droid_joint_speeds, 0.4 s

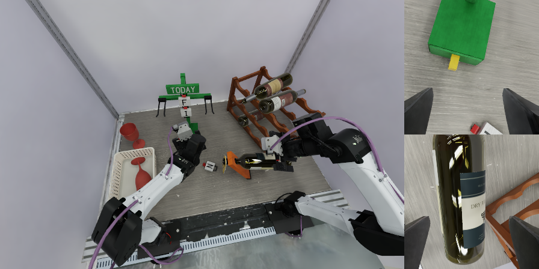R joints 20 61 80 -80 -19 -59, 186 -210 263, 32 47 -82, 95 -18 26, 87. L joints -42 84 55 -8 -36 -36, 353 103 161, 87 0 -48, 12 -97 20, 74. Camera -27 107 824, 53 -8 -84, -17 -99 -1

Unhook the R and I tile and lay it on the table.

[0.00, 0.00, 0.00, 0.00, 0.00, 0.00, 0.00, 0.08, -0.07, -0.28, 0.93, 0.14, 0.82, 0.16]
